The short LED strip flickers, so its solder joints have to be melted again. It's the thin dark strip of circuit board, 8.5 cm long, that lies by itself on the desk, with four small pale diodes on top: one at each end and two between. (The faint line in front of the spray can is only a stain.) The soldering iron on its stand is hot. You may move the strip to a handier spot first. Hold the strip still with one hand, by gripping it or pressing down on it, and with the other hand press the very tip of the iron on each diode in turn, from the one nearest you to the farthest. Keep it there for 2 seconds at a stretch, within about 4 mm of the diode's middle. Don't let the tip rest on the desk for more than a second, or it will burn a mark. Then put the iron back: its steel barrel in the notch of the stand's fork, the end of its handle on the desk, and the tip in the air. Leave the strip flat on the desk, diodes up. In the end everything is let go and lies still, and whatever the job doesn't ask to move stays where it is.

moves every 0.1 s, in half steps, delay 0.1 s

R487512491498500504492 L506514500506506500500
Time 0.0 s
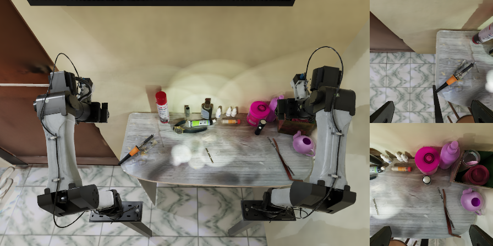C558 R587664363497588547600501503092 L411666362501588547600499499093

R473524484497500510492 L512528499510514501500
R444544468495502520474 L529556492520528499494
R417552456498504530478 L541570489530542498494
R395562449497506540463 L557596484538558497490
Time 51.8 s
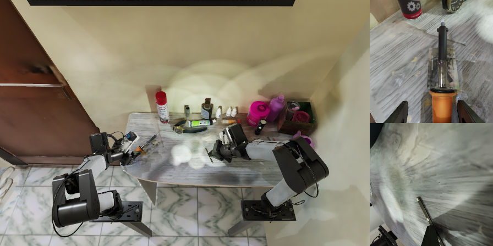C558 R521736354437576518573565479000 L437729361554564556567508426060

R504506498 L511482483525504486500
R504506498 L514488477519506481500
R504506498 L516488477519506481500
R504506498 L516494479511506485500
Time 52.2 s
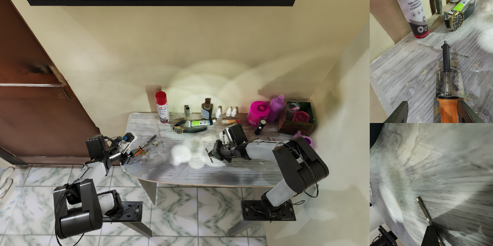C558 R521736354437576518573565479000 L437723362556551565567520428060

R504506498 L514502479501504488500
R504506498 L511508481497504490500
R504506498 L507508482497502492500
R504506498 L507510482496502494500
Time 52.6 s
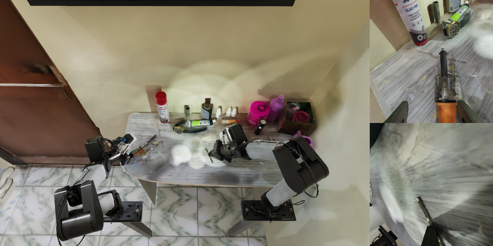C558 R521736354437576518573565479000 L438722362559546566566520427060

R504506498 L507510484496500494500
R504506498 L505508488
R504506498 L502504494
R504506498
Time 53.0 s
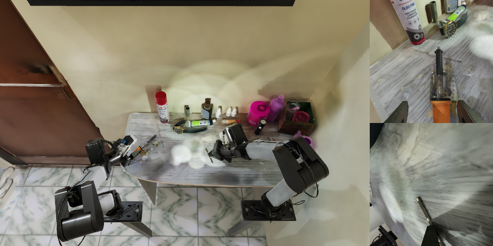C558 R521736354437576518573565479000 L439723360560546565566517427060

R504506498
R504506498
R506506498
R504506498
R504506498 L498508498496500500500
R504506498 L498516496492500499500
R504506498 L498528496486500497500
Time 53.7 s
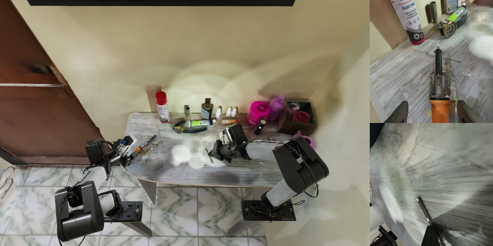C558 R521736354437576518573565479000 L439723360560546565567516427060

R504506498 L500536496482500495500
R504506498 L500536498480500495500
R504506498 L500530502482500497500
R504506498 L498524506486500497491
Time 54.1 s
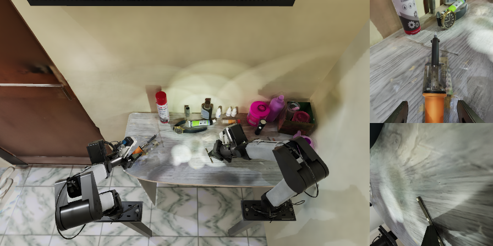C558 R521736354437576518573565479000 L439729358562550561567507426060

R504506498 L497518510488500497491
R504506498 L497510514492500499489
R504506498 L495502518496502500493
R504506498 L495496518
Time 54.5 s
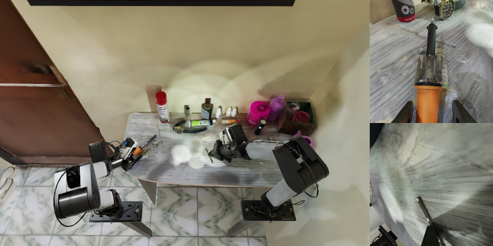C558 R521736354437576518573565479000 L439734357563554556567499426047

R504506498 L495494516
R504506498 L497492514504502502460
R504506498 L497492516504502502460
R504506498 L497492514504502502473
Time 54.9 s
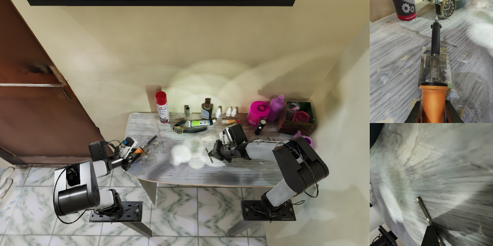C558 R521736354437576518573565479000 L439734357563554556567498426029

R504506498 L497492514504502502473
R504506498 L497492514504502502473
R504506498 L497494510
R504506498 L500496504
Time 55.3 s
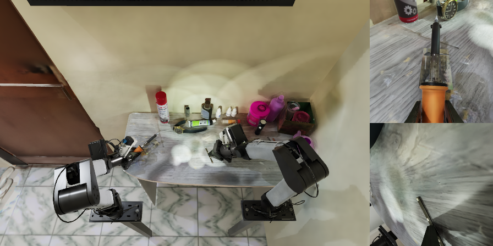C558 R521736354437576518573565479000 L439733359563554556567499426029

R504506498
R504506498
R504506498
R504506498
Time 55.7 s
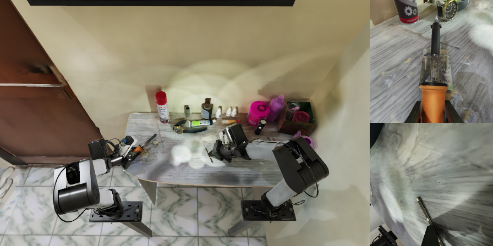C558 R521736354437576518573565479000 L439733359563554556567499426029

R504506498
R504506498
R504506498
R504506498
R504506498
R504506498
R504506498
R504506498 L500488502506500502490
R504506498 L498478504512500503490
R506506498 L498468506518498505490
R504506498 L500466504520500505490
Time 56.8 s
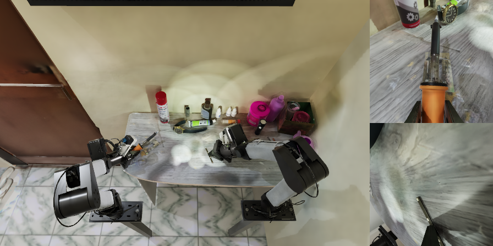C558 R521736354437576518573565479000 L438730360562552559567503426029

R504506498 L511466493515502509490
R504506498 L521468483511504513490
R504506498 L563474458492514526490
R504506498 L598482441475520536490
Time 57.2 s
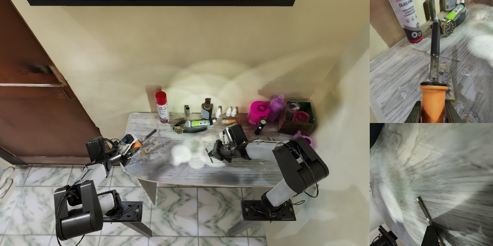C558 R521736354437576518573565479000 L443723357562552558562513422029

R504506498 L614474440471520548490
R504506498 L610466452472514554490
R504506498 L603470455470506558490
R504506498 L603472459472502558490
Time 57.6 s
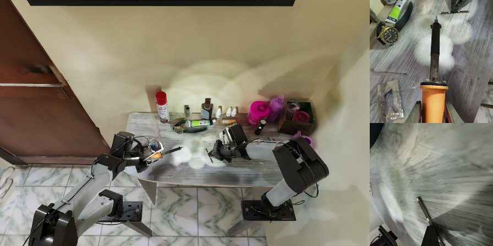C558 R521736354437576518573565479000 L465717342560574532537511408029

R504506498 L607476459472500558490
R504506498 L613474458474502556490
R504506498 L604484479481498545490
R504506498 L592498496488494533490
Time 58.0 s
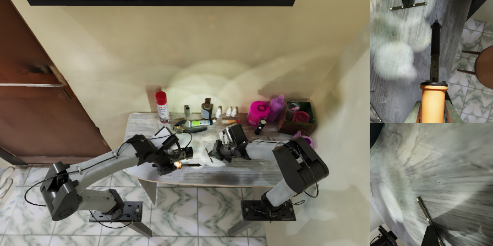C558 R521736354437576518573565479000 L485712331534594507520500402029

R504506498 L554524526495486520490
R504506498 L531542544501480508490
R504506498 L515544547504482504490
R504506498 L507540541504484504490
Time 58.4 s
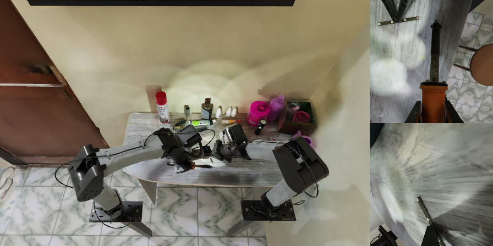C558 R521736354437576518573565479000 L497715333527596504522498402029

R504506498 L501540536502486506490
R504506498 L504538534502486504490
R506506498 L498532524502488506490
R504506498 L495524516502490506490
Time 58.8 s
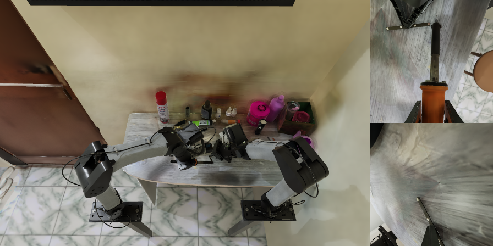C558 R521736354437576518573565479000 L498718337527596506525499403029

R504506498 L493518512502492506490
R504506498 L493518512502492506490
R504506498 L493518512502492506490
R504506498 L493518512502492506490
R506506498 L493516510500494504490
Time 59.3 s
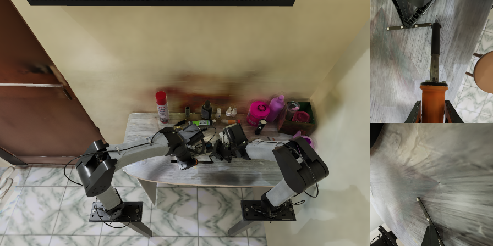C558 R521736354437576518573565479000 L499720338526596506526499404029

R504506498 L493510508
R504506498 L494506504
R506506498 L496506500
R504506498 L496506498
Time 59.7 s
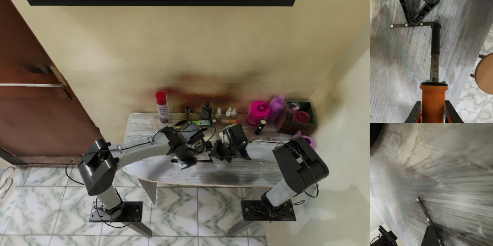C558 R521736354437576518573565479000 L498720339525597507528500404029

R504506498 L496506496
R504506498 L496504496
R506506498 L496504496
R504506498 L496504498
R504506498 L498502498
R504506498
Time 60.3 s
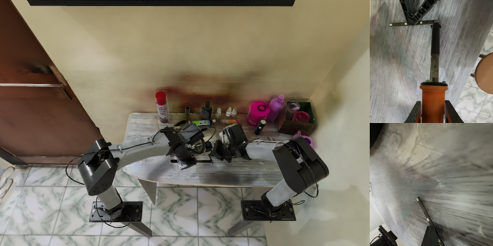C558 R521736354437576518573565479000 L498721339524597507528499404029

R506506498
R504506498
R504506498 L500500500
R506506498 L498502502
R504506498 L498502502500498502490
R504506498 L498502504
R506506498 L498502502
R506506498 L498500502
R504506498
R504506498
R504506498
R504506498
R504506498
R506506498
R504506498
R504506498
R504506498
R506506498
R506506498
R504506498
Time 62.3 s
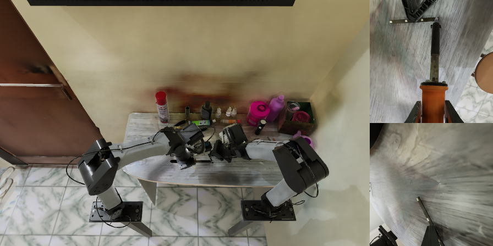C558 R521736354437576518573565479000 L497721339523597506529499404029

R504506498
R504506498 L502500500
R504506498 L500502500
R504506498 L500504500498498502490
R504506498 L500508500
R506506498 L500508500
R506506498 L502504500
R504506498 L502502500
R504506498 L500504500500500500490
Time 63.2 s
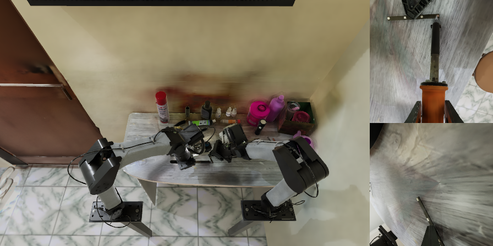C558 R521736354437576518573565479000 L497723339522597505530499405029

R506506498
R504506498
R504506498
R504506498
R504506498
R504506498
R506506498 L498504498
R504506498 L496504498
R504506498 L496504498
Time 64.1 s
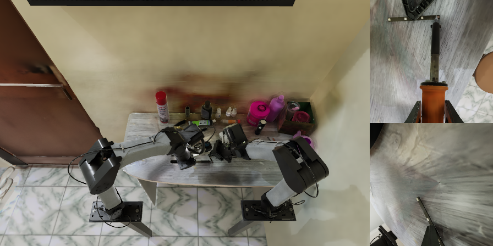C558 R521736354437576518573565479000 L497723339522597506530499405029

R506506498 L496502498498500502490
R506506498 L496502498
R504506498 L496502498
R504506498 L496502498
R506506498 L496502498
R506506498 L496502496
R504506498 L496502498
R504506498 L496502498
R504506498 L496502498
R504506498
R504506498 L498502498498500502490
R504506498
R504506498
R504506498
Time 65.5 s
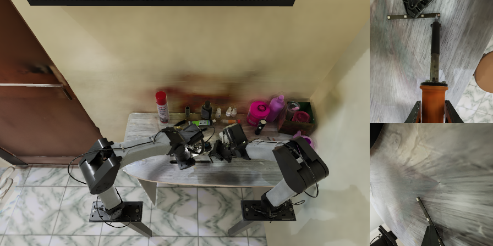C558 R521736354437576518573565479000 L497723339522597505530498405029

R504506498
R504506498
R504506498
R504506498
R504506498
R504506498
R504506498 L502498500
R504506498 L504496500
R504506498 L504496502
R504506498 L502496502
R504506498 L506484502504500494490
R504506498 L510472505507500490490
R504506498 L499470514507496490490
R504506498 L490468523507492492490
R504506498 L482472529506488494490
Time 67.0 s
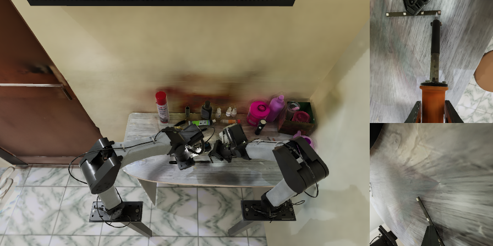C558 R521736354437576518573565479000 L496723339521598505531498405029

R504506498 L482474529504488494490
R504506498 L492476522506492494490
R504506498 L501478514507496492490
R504506498 L512480507507500492490
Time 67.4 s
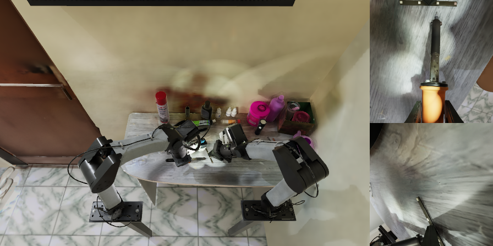C558 R521736354437576518573565479000 L492724342519598504536497407029

R504506498 L518484505507502492490
R504506498 L520484505509502491490
R504506498 L522486506509502491490
R504506498 L518486507507502492490
R504506498 L514488505506500494490
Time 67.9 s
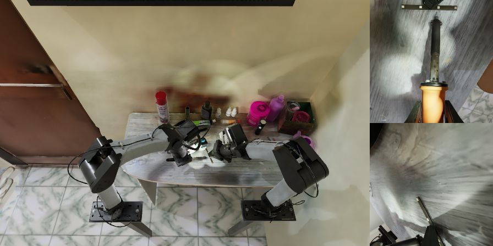C558 R521736354437576518573565479000 L493723342520598505536498407029

R504506498 L514486505506502494490
R504506498 L514486505506500494490
R504506498 L514488505506502494490
R504506498 L514488505506502494490
R504506498 L514488503504502494490
R504506498 L510488503504500494490
R504506498 L508488503
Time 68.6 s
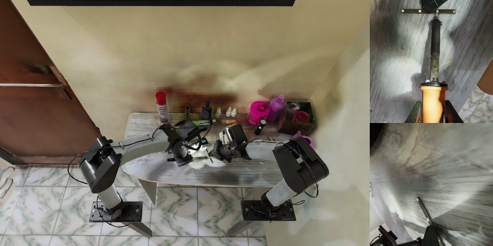C558 R521736354437576518573565479000 L494723343521598506535498407029

R504506498 L504490502
R504506498 L502490500
R504506498 L500490502
R504506498 L500492502
R504506498 L500492502
R504506498 L500492502
R504506498 L500494502
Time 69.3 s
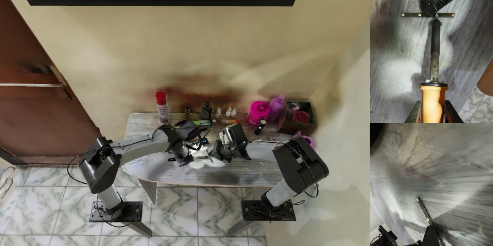C558 R521736354437576518573565479000 L495722342523597507535499406029

R504506498
R504506498
R504506498
R504506498
R504506498
R504506498 L500504502
R504506498 L500506502500502502490
R504506498 L502510500
R504506498 L502512500498502504490
R504506498 L500514500
R504506498 L500514500
R504506498 L498514500
R504506498 L498514500
R504506498 L498514500
R504506498 L498514500498500504490
R504506498 L498516500
R504506498 L498514500
R504506498 L498514498
R504506498 L498514498
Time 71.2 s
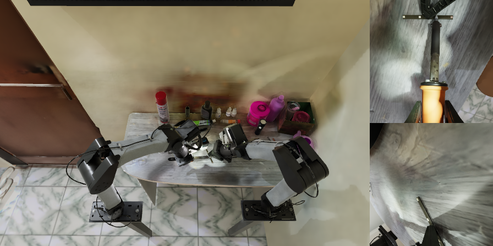C558 R521736354437576518573565479000 L495722343523597507535499406029

R504506498 L496512498
R504506498 L494508498496498504490
R504506498 L492506495
R504506498 L494504496
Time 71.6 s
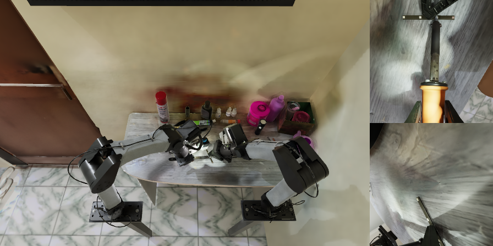C558 R521736354437576518573565479000 L495723343523597507535499406029

R504506498 L496502494
R504506498 L496502494
R504506498 L496502496
R504506498 L496502496
R504506498 L496502496
R504506498 L496502498
R504506498
R504506498
R504506498
R504506498
R504506498
R504506498
R504506498
R504506498
R504506498
R504506498
R504506498
R504506498
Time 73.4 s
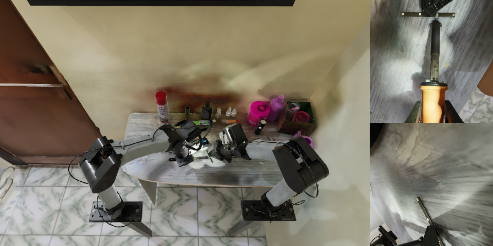C558 R521736354437576518573565479000 L495724342521597506536498407029

R504506498
R504506498
R504506498
R504506498
R504506498
R504506498 L500502498500500502490
R504506498
R504506498
R504506498
R504506498
R504506498
R504506498
R504506498 L502488504504502498490
R504506498 L504474504506504494490
R504506498 L502468504509508493490
R504506498 L502462504511510493490
R504506498 L489460507508506495490
R504506498 L483460511506502494490
R504506498 L479466521506496494490
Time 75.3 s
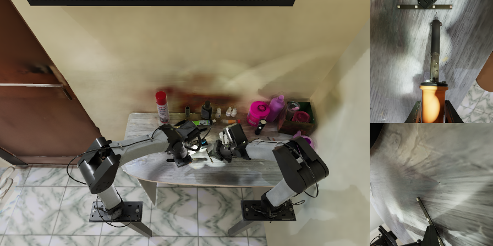C558 R521736354437576518573565479000 L492722341519598504534498406029

R504506498 L478470531506494494490
R504506498 L480478529504494496490
R504506498 L482482523504494496490
R504506498 L502484524509498493490
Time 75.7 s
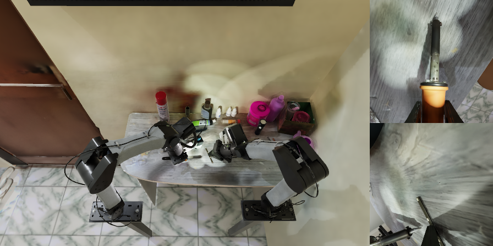C558 R521736354437576518573565479000 L488722344517598504539497408029

R504506498 L518486525511502489490
R506506498 L530490528513504487490
R504506498 L534496526513504487490
R504506498 L527498520509504491490
